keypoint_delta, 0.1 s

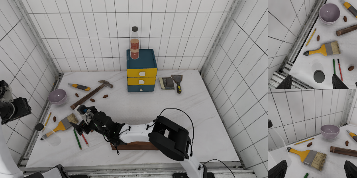R -276 636 354, -88 14 46, 46 2 89, 90. L -460 506 303, -25 85 46, 88 0 48, 59. Camera 805, 0 77 64, 100 0 0

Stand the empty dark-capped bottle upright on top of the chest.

R471525454498493471482494488 L500500500504500502496500498
